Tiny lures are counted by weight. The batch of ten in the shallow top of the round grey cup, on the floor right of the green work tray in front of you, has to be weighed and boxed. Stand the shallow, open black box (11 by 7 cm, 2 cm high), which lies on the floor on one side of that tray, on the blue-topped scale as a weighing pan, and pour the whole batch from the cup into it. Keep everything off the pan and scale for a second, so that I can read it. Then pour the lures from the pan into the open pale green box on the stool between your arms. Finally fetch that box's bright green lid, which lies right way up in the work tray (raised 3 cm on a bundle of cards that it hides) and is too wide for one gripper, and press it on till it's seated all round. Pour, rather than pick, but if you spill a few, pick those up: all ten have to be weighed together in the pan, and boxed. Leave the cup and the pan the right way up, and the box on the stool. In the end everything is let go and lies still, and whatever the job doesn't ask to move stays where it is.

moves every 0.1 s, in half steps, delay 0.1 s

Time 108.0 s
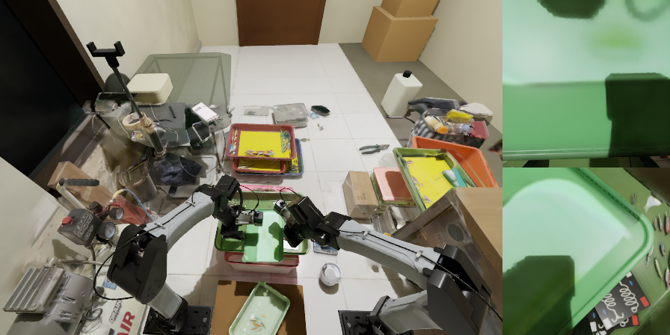C549 R527689333465586536577504564000 L490689333542590494489498401061

R483494435497520512500 L530474425496528474500
R485496429499522512500 L530476417494530474500
R487496415501526510500 L531478401494534474500
R490494417503532512500 L531476401494534474500
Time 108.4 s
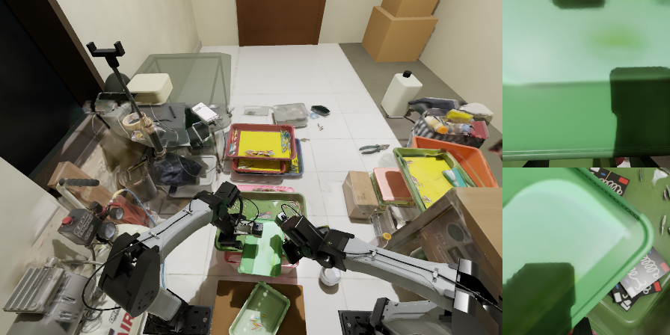C549 R526688321469586540583504556000 L489689325541591490479498402061

R490494423505536512500 L529476402492534475500
R493494430507540512500 L527478402490532475500
R485496439509540513500 L529484404492530473500
R476496446513542513500 L529488404492530473500
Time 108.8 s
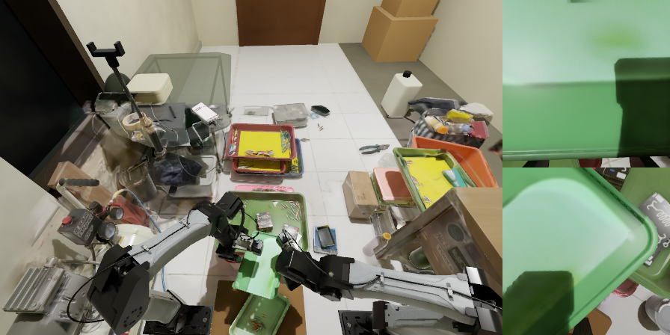C549 R525689304474586543588503547000 L490689313539591484465498406061

R476502452515542515500 L527496406490526475500
R475504460517544515500 L525504408488522477500
R471502468522544520500 L519514412488520479500
R468502474524542522500 L515522415489518483500
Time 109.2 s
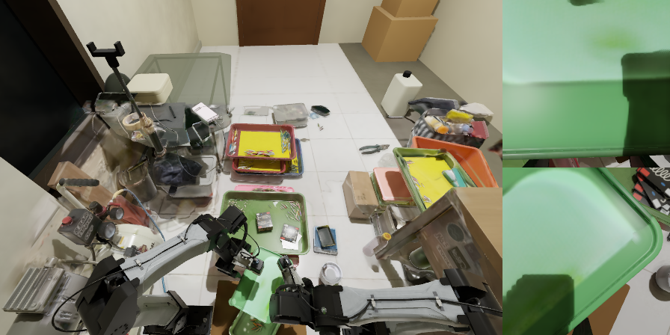C549 R524694288481587545593500537000 L490692302538590480453500412061

R468508480526538524500 L514528415487516483500
R467510483528536526500 L512530417487514485500
R470514496530532524500 L508534423485512487500
R473514510530528522500 L507534433483508489500
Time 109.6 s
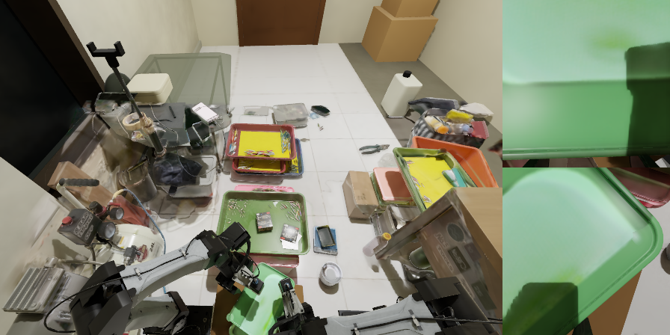C549 R523701276486587547596501528000 L491699293538590477445501417061

R476510524530524522500 L504532442481504491500
R475498534530518520500 L502522450481504491500
R477496542531514518500 L503520456483502491500
R481496546531512516500 L503520460483502491500
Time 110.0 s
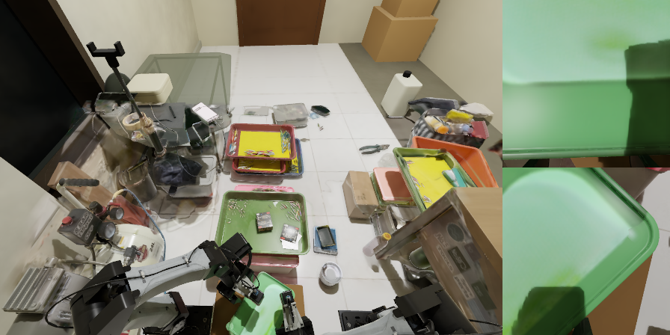C549 R523707270487587548598503521000 L491705288537589475443501418061

R481498546531510516500 L501520460483502493500
R484496549533508513500 L503514462483502493500
R488498551533508512500 L505512463483504491500
R490498553533508510500 L507510465485502491500
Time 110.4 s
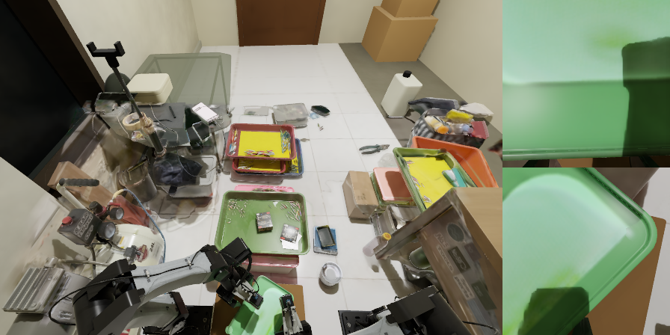C549 R522709268486587548598505519000 L490709286536590475443500418061

R490498553533506510500 L507510463485502491500
R490498555533506512500 L505508463485502491500
R490494557533506512500 L506504467483502489500
R492488559535506509500 L508498469483504489500
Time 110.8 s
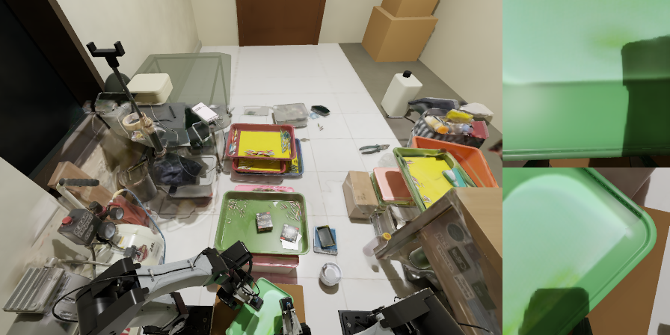C549 R522712267486587548598505519000 L490711285535590475443499418061

R492484559535506509500 L508494471485504489500
R492482559535506509500 L508494471485504489500
R493482561533506510500 L508494471485504489500
R491482561533506510500 L508494471485504489500
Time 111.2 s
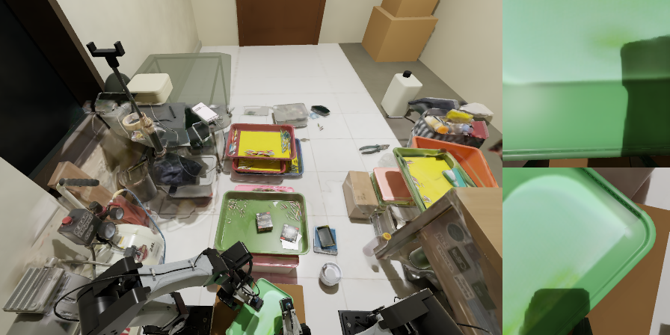C549 R522712267486586548598505519000 L490712285535590475443499418061

R493482561533506510500 L508494471485504489500
R493482561533506510500 L508494471485504489500
R485488565535508511500 L508500471483506485500
R479492572535512511500 L508504473481506483500
R479492572535512511500 L508504473481506481500
R484490573535510511500 L510500473481506481500
R485488569535510513500 L510498469483508483500
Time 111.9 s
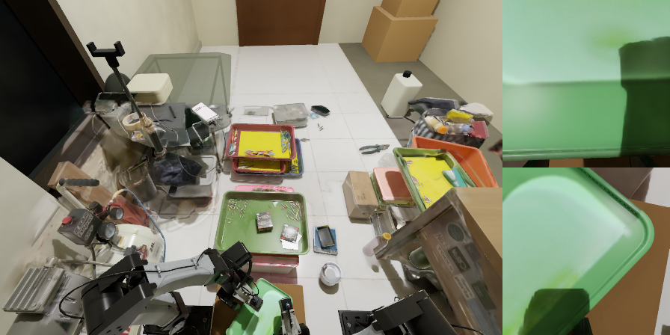C549 R521715268487586549598505517000 L490714285535590474443499418061

R487488569535508511500 L510498469483506483500
R489490571535508511500 L512498469483506483500
R489494571535508511500 L512502469483506483500
R489492571535508511500 L512500469483506483500
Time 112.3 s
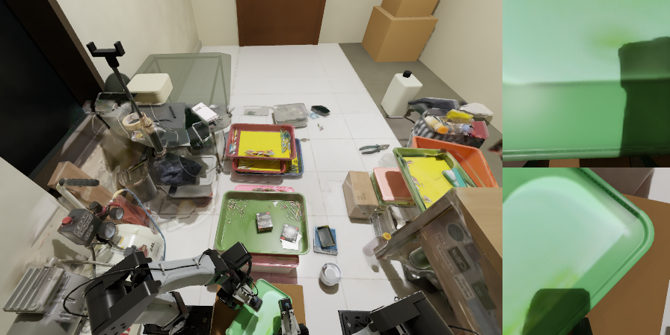C549 R521716268487587548598505517000 L490716285535590474443498418061

R489488571535508511500 L512496469483506483500
R489484571535508511500 L512492469483506483500
R489482571535508509500 L512488469483506483500
R489480571537508509500 L512488471483506483500
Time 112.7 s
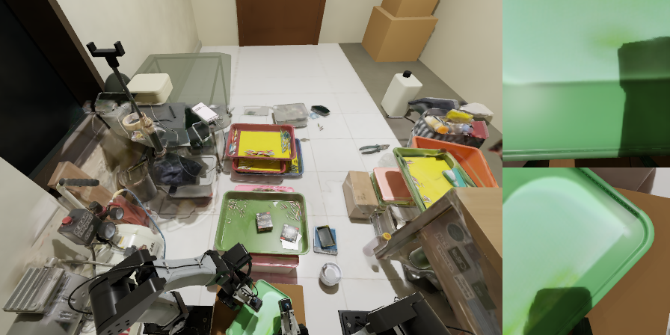C549 R521718268486587548598506517000 L490718285535590474443498418061

R489480571535508509500 L514486471483506481500
R489480571535508509500 L514486471483506481500
R489478571537508509500 L514486471483506481500
R489480571537508509500 L514486471483506481500
R489478571535508509500 L512486471483506481500
R489478571535508509500 L512486469483506483500
R487478571535508511500 L512486469483506483500
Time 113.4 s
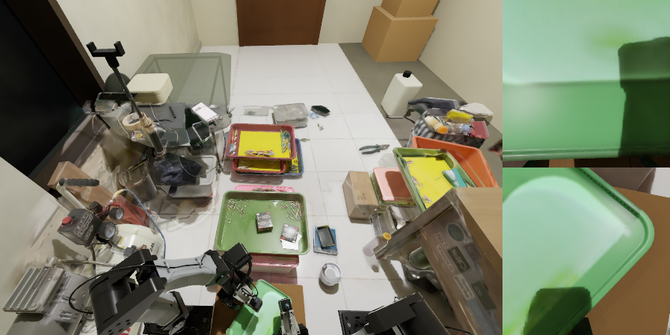C549 R521718268487587548598506517000 L490718285535590473443498418061

R489478571535508511500 L512486469483506483500
R483476569535508511500 L512486471483508483500
R479474568535510511500 L512488471485508481500
R473472564535510513500 L512490471485508481500
R467470563535510515500 L512490471485510481500
R463466561535510515500 L512490471483510483500
R465466563535508515500 L512488469483508483500
R465466563535508517500 L512488469483508481500
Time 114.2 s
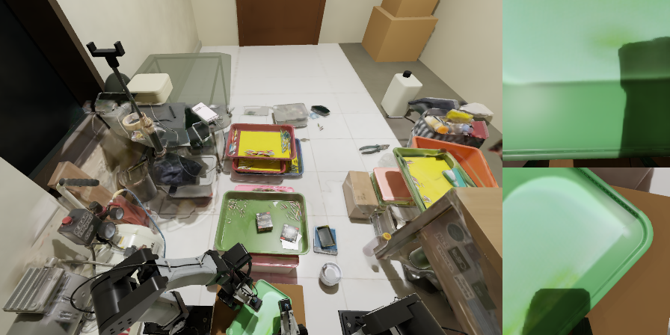C549 R521719268488587549599505516000 L490718286536590473442499418061

R467466563535508517500 L512486469485508481500
R467466563535508517500 L512486469485508481500
R467466563535506517500 L512486469485508483500
R467466563535506517500 L512486469483508483500
R467466563535506517500 L512486469483508483500
R467466563535506517500 L512486469485508483500
R488474549529506512500 L497490484489504487500
R511482535525504506500 L482494499495502492500
R530490524518502503500 L467498513500500498500
